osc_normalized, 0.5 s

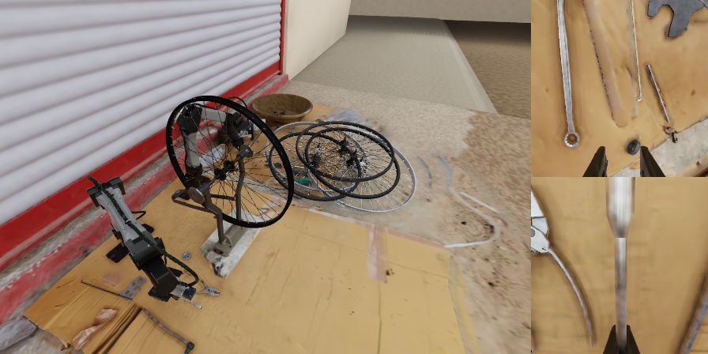R 375 -309 52, 19 4 -98, 9 -100 -2, 5. L 100 546 98, 27 20 -94, 88 -46 15, 28. Camera 837 -520 887, -37 70 -61, 88 47 0

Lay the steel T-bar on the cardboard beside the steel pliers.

[-0.009, -0.003, -0.161, -0.006, 0.010, 0.004, 1.00, -0.156, 0.115, -0.115, 0.009, 0.131, 0.044, 0.40]
